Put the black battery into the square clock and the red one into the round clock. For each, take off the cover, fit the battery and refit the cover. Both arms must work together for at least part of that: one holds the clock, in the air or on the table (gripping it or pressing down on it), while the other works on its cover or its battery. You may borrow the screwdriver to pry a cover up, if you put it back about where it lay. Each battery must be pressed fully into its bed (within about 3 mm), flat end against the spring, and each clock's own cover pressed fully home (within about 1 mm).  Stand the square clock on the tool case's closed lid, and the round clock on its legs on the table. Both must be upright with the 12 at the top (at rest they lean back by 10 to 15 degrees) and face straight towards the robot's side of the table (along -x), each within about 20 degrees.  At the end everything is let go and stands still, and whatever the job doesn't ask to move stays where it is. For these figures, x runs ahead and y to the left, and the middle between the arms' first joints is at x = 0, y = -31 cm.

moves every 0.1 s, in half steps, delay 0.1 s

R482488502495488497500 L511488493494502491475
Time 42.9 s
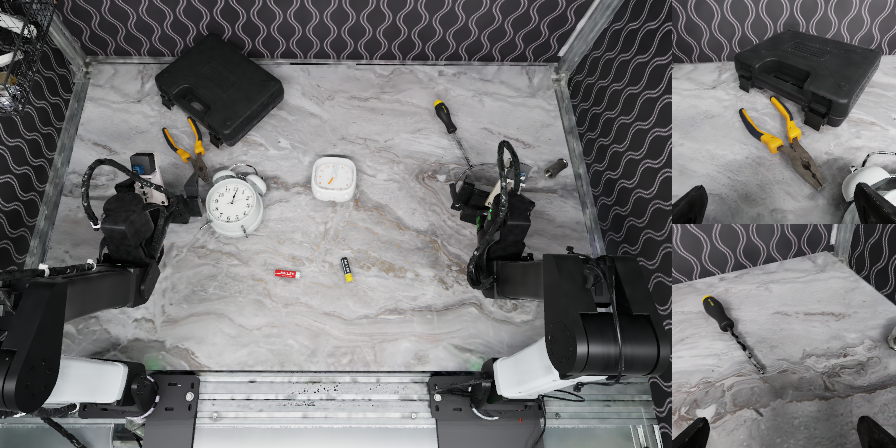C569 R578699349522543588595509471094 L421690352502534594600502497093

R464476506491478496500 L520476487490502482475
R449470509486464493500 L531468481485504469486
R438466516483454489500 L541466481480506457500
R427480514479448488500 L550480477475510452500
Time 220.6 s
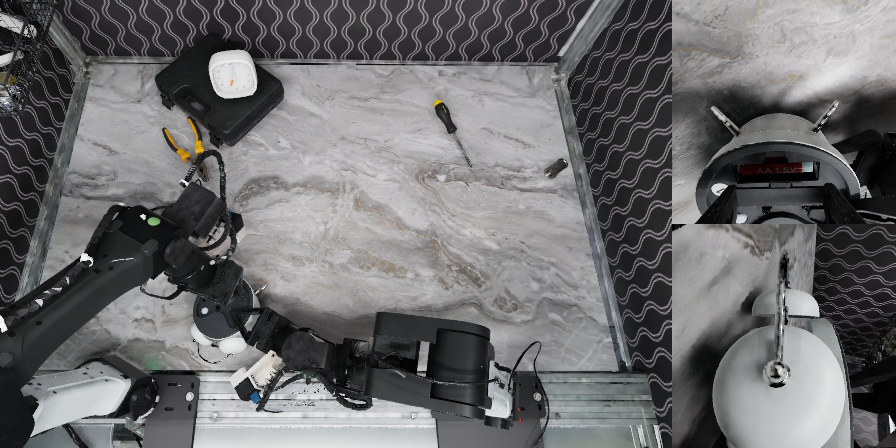C569 R457703285416531546471405510053 L452696296523597492591475466055

L499500506
L499500504
hold
hold
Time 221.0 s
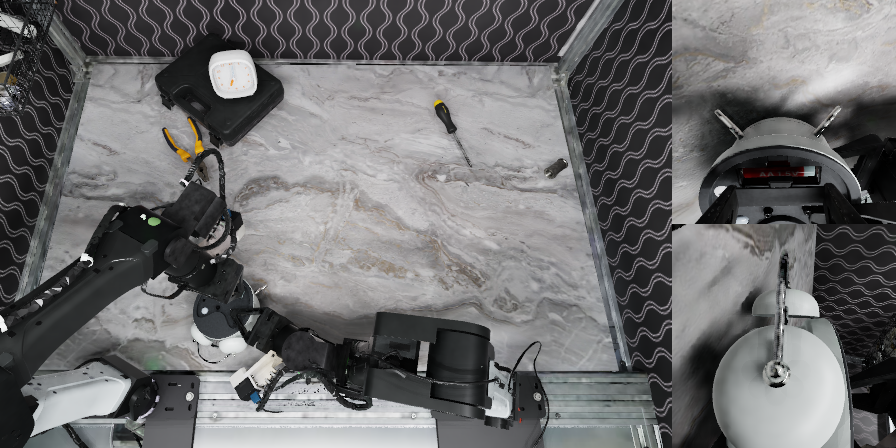C569 R457703285416531546471405510053 L452696297523597493591476467055

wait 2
L500502500
L502504502502500498500
L502508500
L502510500
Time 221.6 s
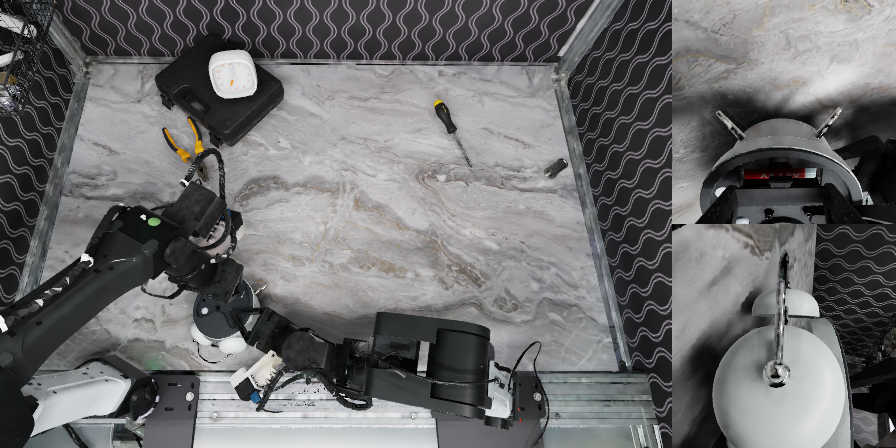C569 R457703285416531546471405510053 L452697297523597494591476467055

L504508499
L504508501
L504506499
L502504498
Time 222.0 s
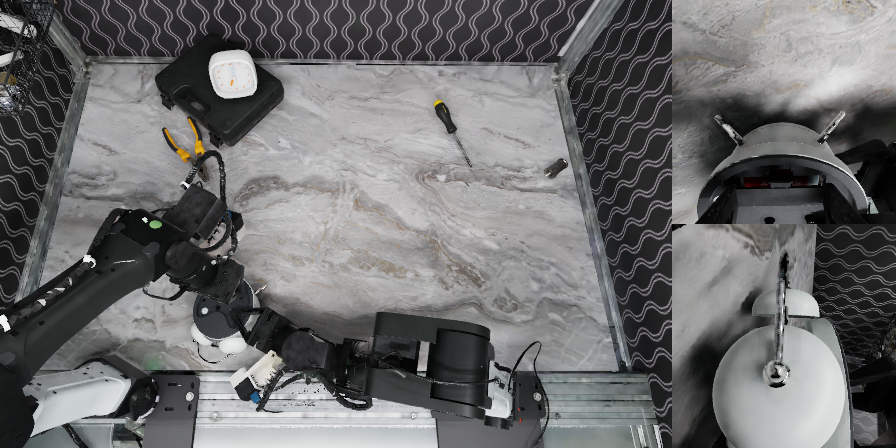C569 R457703285416531546471405510053 L452698297523597495591476467055

L502504498
hold
hold
hold
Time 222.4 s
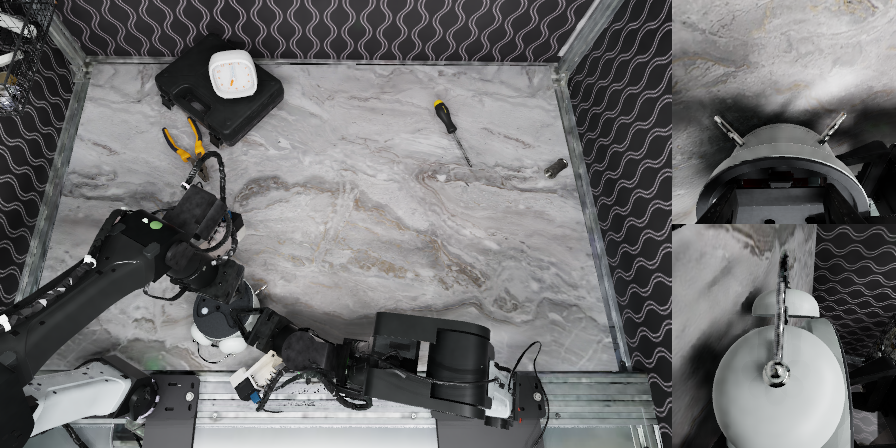C569 R457703285416531546471405510053 L452698297524597495591476467055

hold
L502502498498500500514
L502500498498500500511
L502500498498500500506
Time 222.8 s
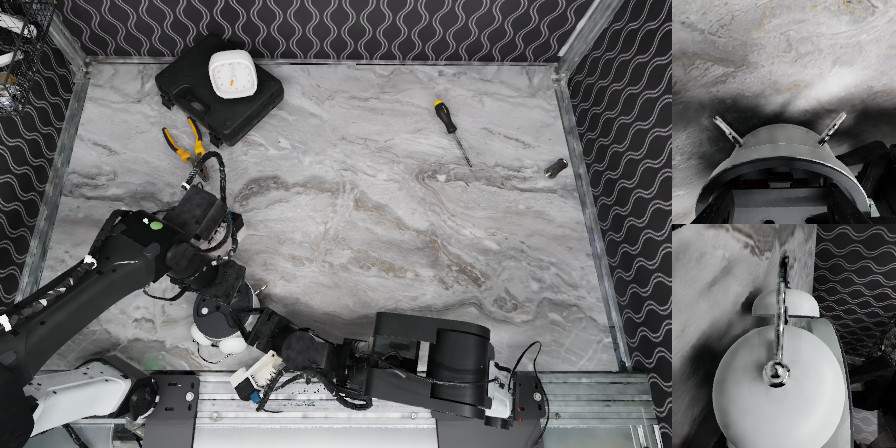C569 R457703285416531546471405510053 L452698297524597495591476466062

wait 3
L498492502
L497486503
L495478503
L495470505
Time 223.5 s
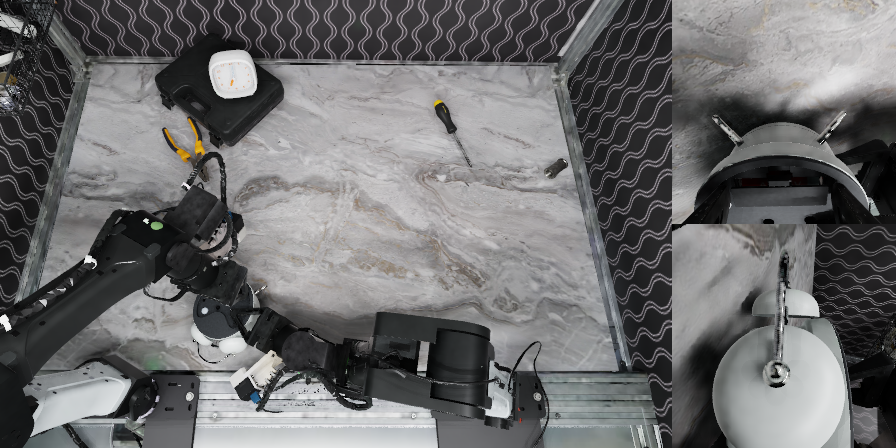C569 R457703285416531546471405510053 L452698297523597494591476467065

L497472507
L497478507
L495486505
L497486505
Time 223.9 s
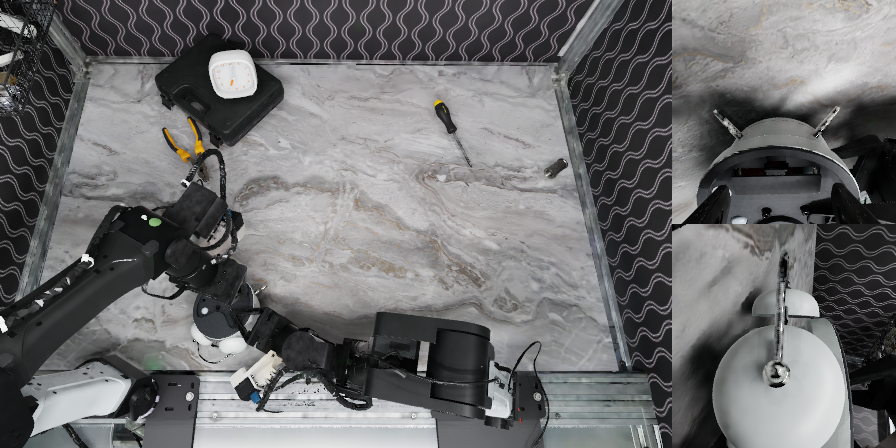C569 R457703285416531546471405510053 L452696297523597493591476467065

L497486507
L497486507
L499488506
L499492504
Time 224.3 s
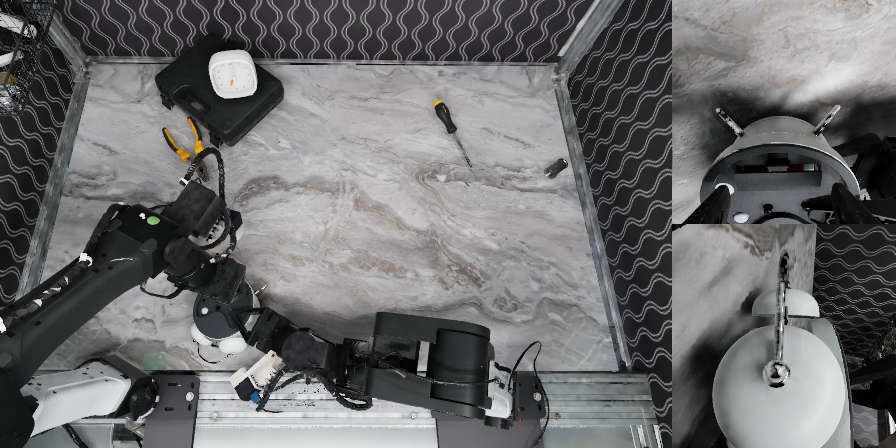C569 R457703285416531546471405510053 L452695297523597493591476467065

L500494502
hold
hold
hold
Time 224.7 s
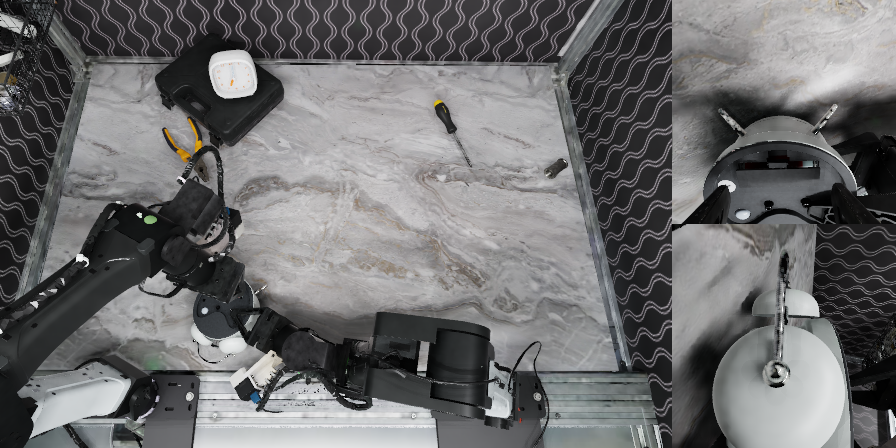C569 R457703285416531546471405510053 L452694297523597494591476466065

hold
hold
L500502500500498500465
L500506498500498498465
L500508500500496498481
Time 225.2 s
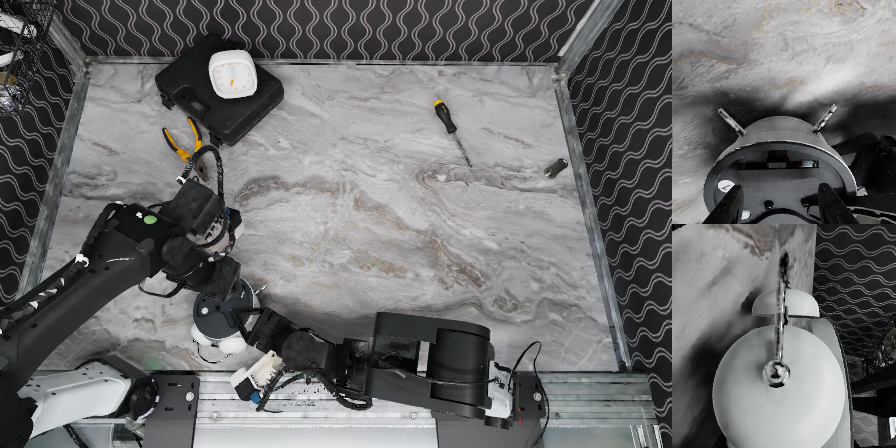C569 R457703285416531546471405510053 L452694297524597494591476466040

L500512498
L500516498498494498500
L499520496496494501500
L499526496496494501500
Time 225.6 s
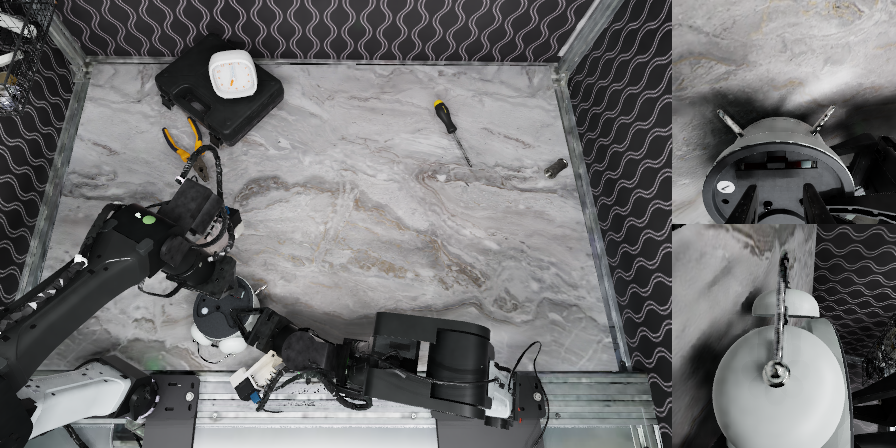C569 R457703285416531546471405510053 L452694297525597494591475467030

L501530494496494501500
L501530494496496501500
L501530494
L503530495
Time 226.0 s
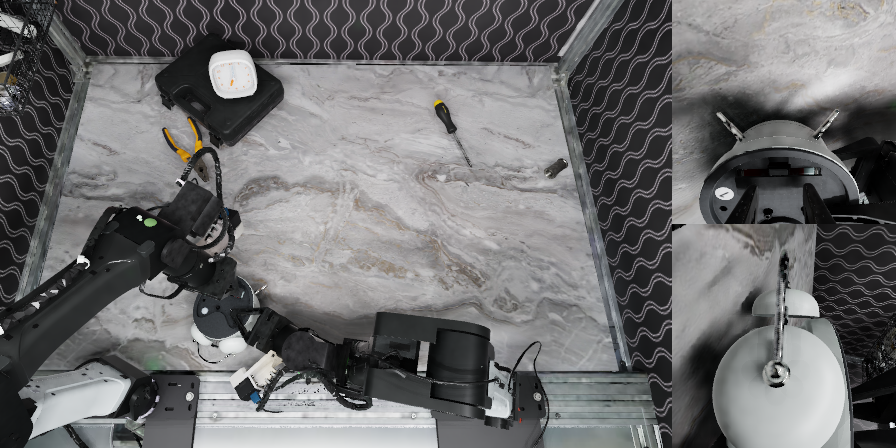C569 R457703285416531546471405510053 L452696297525597495591475468030

L503530493
L501526494495498503500
L501522494495498503500
L498520492495498503500
